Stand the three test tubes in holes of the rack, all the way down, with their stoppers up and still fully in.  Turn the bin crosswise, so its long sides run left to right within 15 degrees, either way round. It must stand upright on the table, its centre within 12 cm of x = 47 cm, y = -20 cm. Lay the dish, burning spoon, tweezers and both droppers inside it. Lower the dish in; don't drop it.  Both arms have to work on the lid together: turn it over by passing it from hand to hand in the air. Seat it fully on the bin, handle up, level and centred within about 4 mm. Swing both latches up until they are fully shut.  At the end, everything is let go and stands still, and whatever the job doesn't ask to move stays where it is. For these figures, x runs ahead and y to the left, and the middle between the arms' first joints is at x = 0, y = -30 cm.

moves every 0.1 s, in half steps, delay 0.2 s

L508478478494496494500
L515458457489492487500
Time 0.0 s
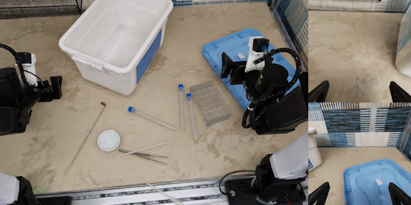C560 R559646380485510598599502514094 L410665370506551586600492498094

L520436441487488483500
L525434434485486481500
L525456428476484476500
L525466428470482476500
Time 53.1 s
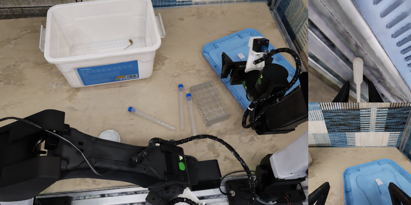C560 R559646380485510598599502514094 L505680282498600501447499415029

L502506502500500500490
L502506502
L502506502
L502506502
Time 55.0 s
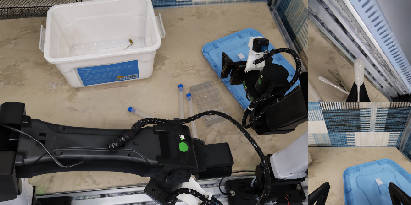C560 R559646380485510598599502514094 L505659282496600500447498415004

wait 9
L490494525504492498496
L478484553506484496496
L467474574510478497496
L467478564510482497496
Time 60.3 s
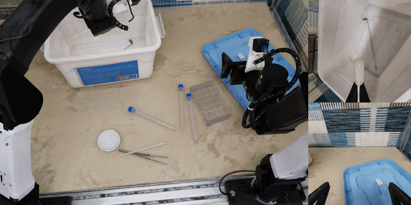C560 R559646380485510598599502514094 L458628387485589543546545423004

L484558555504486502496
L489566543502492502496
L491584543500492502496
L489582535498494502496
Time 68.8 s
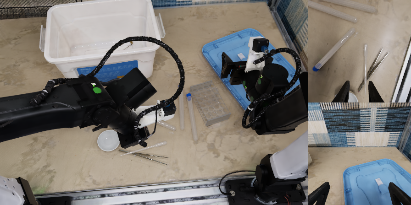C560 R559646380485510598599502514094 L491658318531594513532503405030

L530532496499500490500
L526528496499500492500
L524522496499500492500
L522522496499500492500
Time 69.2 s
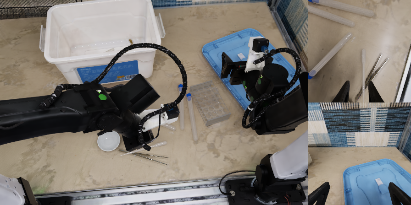C560 R559646380485510598599502514094 L493662318534593513531502405030

L521524493498500494500
L521526493498500494500
L519520493498500494500
L514514495498500494500
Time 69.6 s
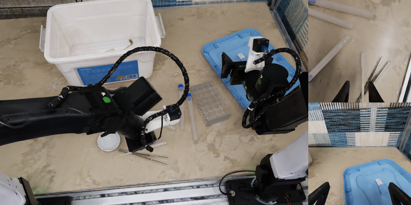C560 R559646380485510598599502514094 L495664318535593513531501405030

L512510495498498494500
L510510495
L510510495
L508510495
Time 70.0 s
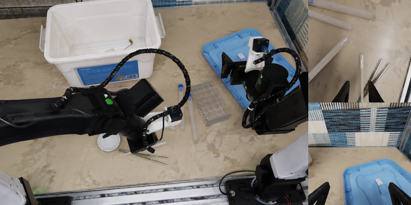C560 R559646380485510598599502514094 L496665318535593513531501405030

L508508495
L506504496
L504500500
L502500500
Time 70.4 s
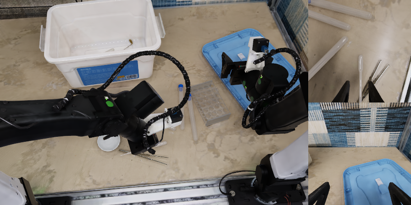C560 R559646380485510598599502514094 L497666317536592512532500405030

hold
hold
hold
L510528505
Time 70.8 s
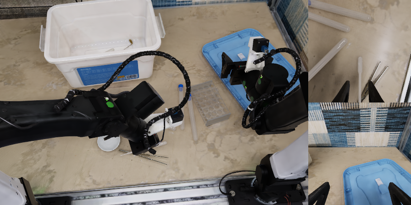C560 R559646380485510598599502514094 L497666317537592512532500405030

L520556507
L520554507
L518544507
L523524512504500494500
L523520512507500492500
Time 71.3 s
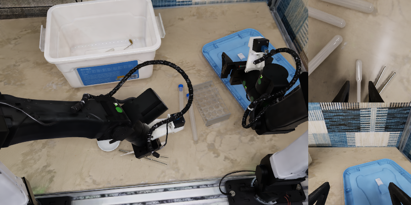C560 R559646380485510598599502514094 L498675317534593510532499405030

L515522509
L510522507
L510524507
L504524504500500502470
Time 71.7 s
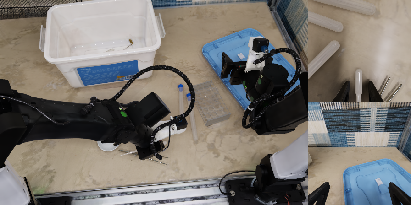C560 R559646380485510598599502514094 L501678319537592512531500405030

L494524500500500506470
L486524497499500510490
L484524495497500510492
L484524495497500510492
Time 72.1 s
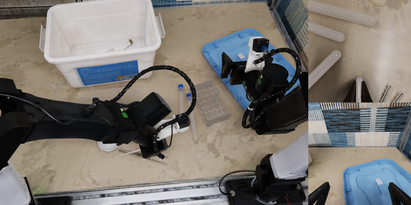C560 R559646380485510598599502514094 L504678320541590513531500405009

L484524495497500510492
L473494490497500510492
L461462487497500510492
L449432482497500510492
L445404482500500506492
L451388486
L453388489
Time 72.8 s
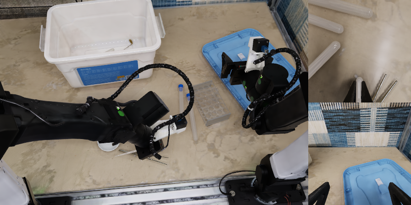C560 R559646380485510598599502514094 L500674317538592512531499405009

L464420495
L474450498
L482476499
L490482501
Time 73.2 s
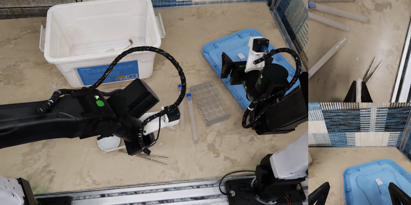C560 R559646380485510598599502514094 L495660315539591512532499405009

L496478506
L497478508
L499478508
L502480506
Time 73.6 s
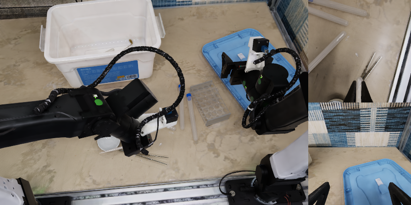C560 R559646380485510598599502514094 L493661315536593511531499405009

L502486504
L502492502
hold
hold
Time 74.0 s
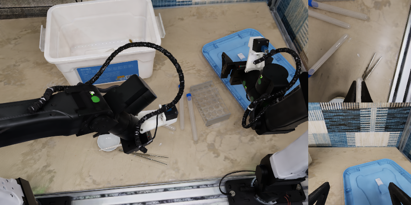C560 R559646380485510598599502514094 L493658315537592512531500405009

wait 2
L483476537500492498492
L467452574500486496492
L455430601500482494492
L451426601498486496492
L452434589494490498492
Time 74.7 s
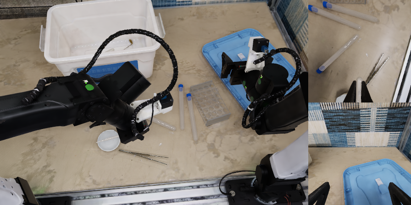C560 R559646380485510598599502514094 L491655321537592514535500406009

L450446583490492499492
L450460579488492501492
L452464579486492501492
L454460579486492499492
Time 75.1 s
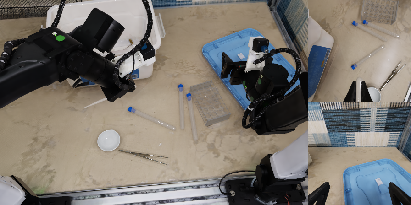C560 R559646380485510598599502514094 L482636344541588524548502412009

L456456583486492497492
L463466572486492497492
L470478558484494499492
L475490546484496499492
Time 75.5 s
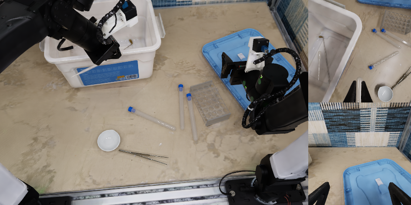C560 R559646380485510598599502514094 L473624362541587528556501417009

L474502550484494497492
L470514560484492497492
L469520566486490497492
L485526545486496497492
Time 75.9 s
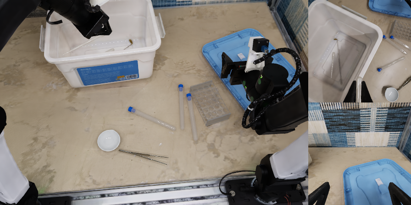C560 R559646380485510598599502514094 L467617373540586530561499421009

L487540541488496497492
L487550547488496495492
L481556567490492493492
L486550557492494495492
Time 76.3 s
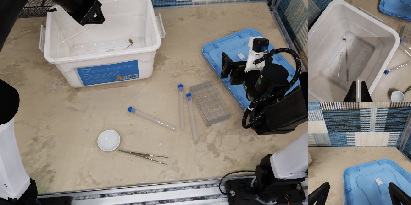C560 R559646380485510598599502514094 L462618382540586531566497425009

L497568546490496495492
L509578539490498495492
L513592547492498495492
L515586537490498495492
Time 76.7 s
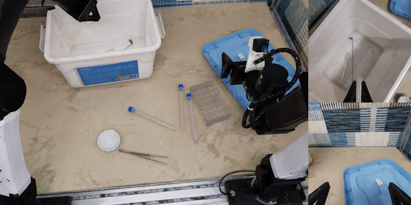C560 R559646380485510598599502514094 L457623390539587531569495428009

L520600529488498497492
L524604524488498497492
L529614522488498499492
L523596520490498499492
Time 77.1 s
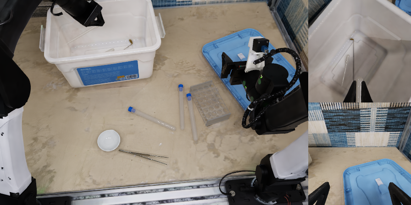C560 R559646380485510598599502514094 L458632394539587529569493428009

L527602518490498499492
L529606518490498499492
L531618518488498501492
L527606514488498501492
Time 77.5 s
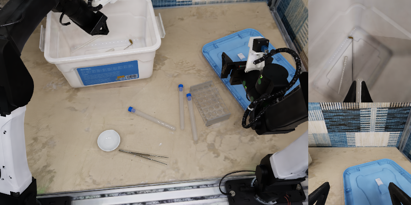C560 R559646380485510598599502514094 L460643396539588527570491429009

L525610512486498501492
L521604510488498501492
L521604510490498503492
L522602504488498503492
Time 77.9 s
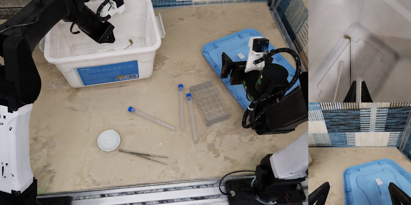C560 R559646380485510598599502514094 L463654399539589524570489429009

L518582499490498503492
L514574499490498503492
L510570499492498503492
L510572499492498503492
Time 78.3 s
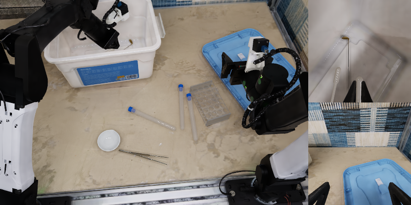C560 R559646380485510598599502514094 L465662400538590522569488429009

L510572497492498503492
L511572493490498503492
L511572493490496503492
L511572493490496503492
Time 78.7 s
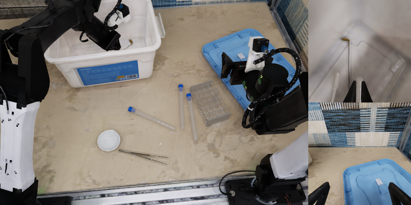C560 R559646380485510598599502514094 L466665401539589522569488429008

L509572491490498503492
L509566491490498503492
L507560488490498503492
L507554488490498503492
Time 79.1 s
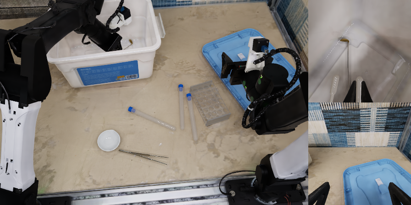C560 R559646380485510598599502514094 L466668402539589522569488429008

L505552488490498503492
L505554486490498503492
L507554486490498503492
L505548486490498503492
